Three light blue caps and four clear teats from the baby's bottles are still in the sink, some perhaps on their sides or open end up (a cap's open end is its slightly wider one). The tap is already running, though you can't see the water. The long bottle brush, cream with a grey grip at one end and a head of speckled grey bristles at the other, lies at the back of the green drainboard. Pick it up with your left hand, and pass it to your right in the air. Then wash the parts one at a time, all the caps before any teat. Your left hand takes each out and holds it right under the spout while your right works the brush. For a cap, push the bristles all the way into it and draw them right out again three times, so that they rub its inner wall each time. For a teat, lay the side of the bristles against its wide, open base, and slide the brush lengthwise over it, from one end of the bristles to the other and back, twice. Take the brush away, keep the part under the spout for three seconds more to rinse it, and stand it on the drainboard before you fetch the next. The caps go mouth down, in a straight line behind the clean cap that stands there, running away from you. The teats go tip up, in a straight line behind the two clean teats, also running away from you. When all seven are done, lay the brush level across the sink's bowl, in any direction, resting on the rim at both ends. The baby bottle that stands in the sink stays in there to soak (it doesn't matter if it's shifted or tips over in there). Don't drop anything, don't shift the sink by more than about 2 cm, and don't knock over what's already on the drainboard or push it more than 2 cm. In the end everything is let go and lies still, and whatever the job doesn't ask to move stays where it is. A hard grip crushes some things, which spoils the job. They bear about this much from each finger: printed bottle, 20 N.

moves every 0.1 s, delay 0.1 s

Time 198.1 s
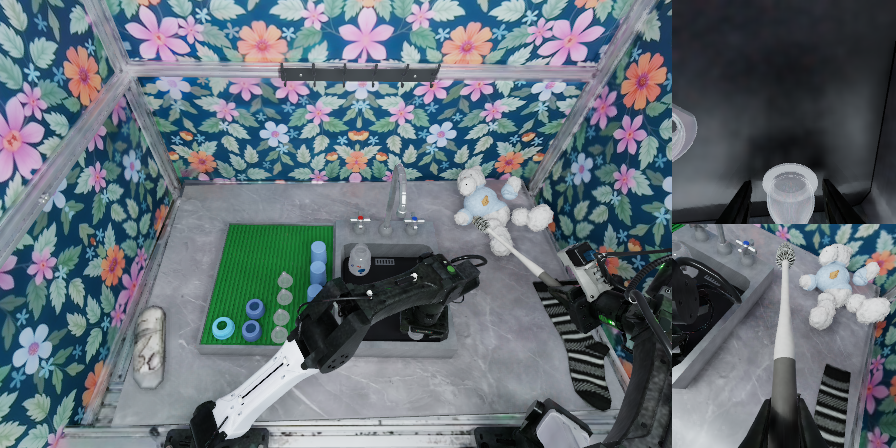C551 R611662338478566572588482544019 L553716338498600500599502484049

L501496501
hold
hold
hold
L500501499499500500493
L500501499500500500493
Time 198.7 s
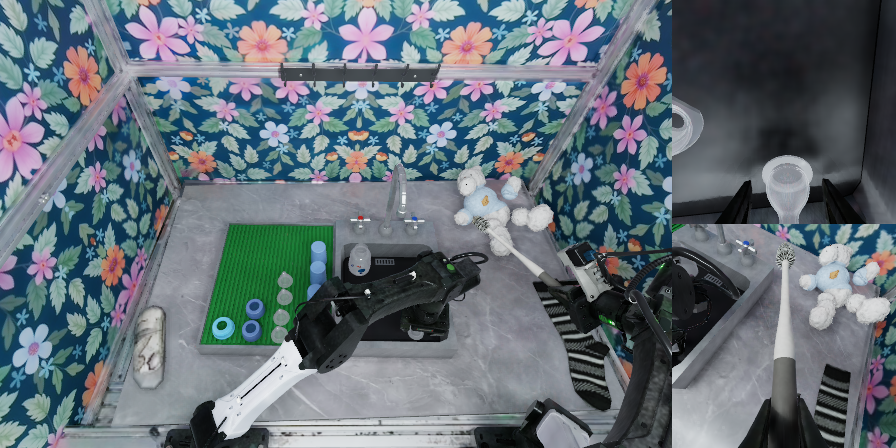C551 R611662338478566572588482544019 L553715338500600501599501484047

L500501499500500500487
L500501500500500500487
L499501500500500500487
L499501500500500501487
L499501499500500501487
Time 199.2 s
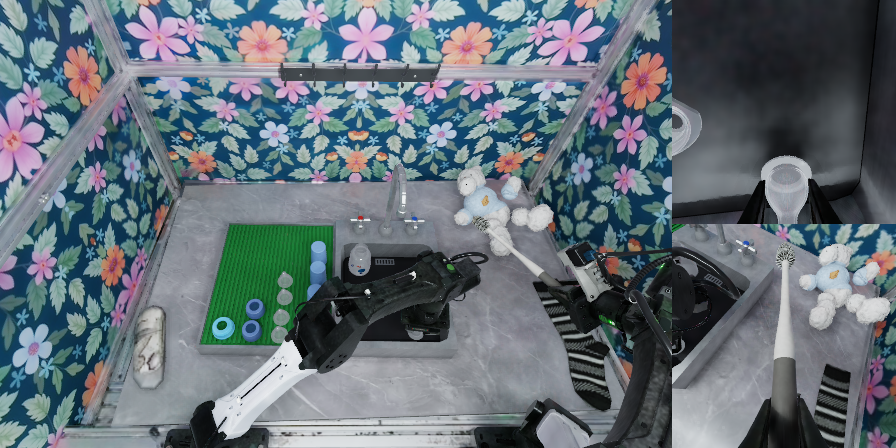C551 R611662338478566572588482544019 L553715338500600501599500484024

L500500500500500500487
L500500500500500500488
L500500500500500500488
L499500500500500500489
L500500500500500500493
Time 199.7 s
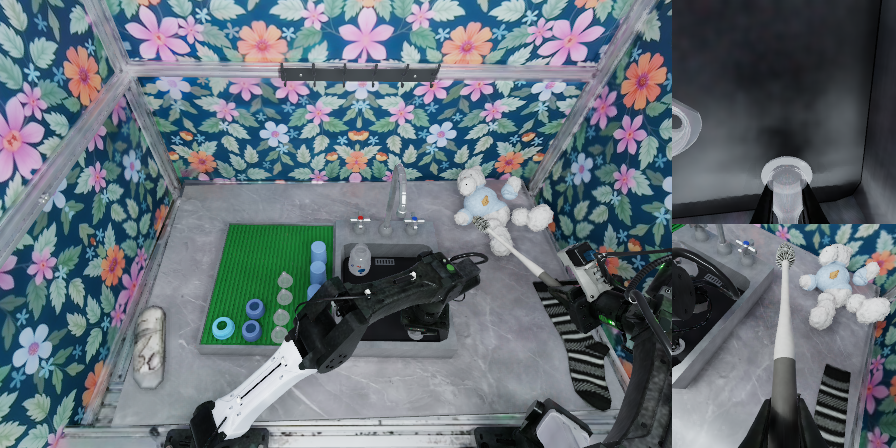C551 R611662338478566572588482544019 L553715338500600501599500484018

L500500500500500500493
L497489501500500499493
L495478502500500498490
L493472504500501493490
L491469505500502488490
